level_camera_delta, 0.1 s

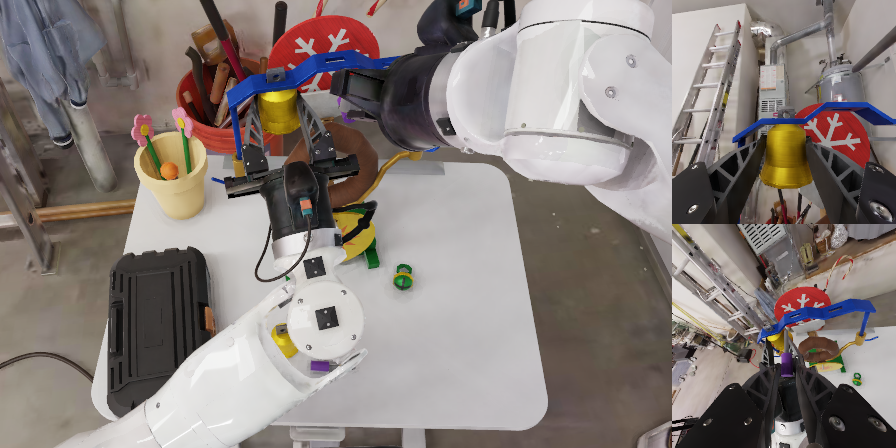R 29 439 431, -49 66 58, 86 47 19, 13. L -49 514 509, -21 -37 91, 97 -1 22, 45. Camera 868, 3 83 56, 100 -3 0

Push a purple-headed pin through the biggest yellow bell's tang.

R490507505500500500487 L500500500500500500455
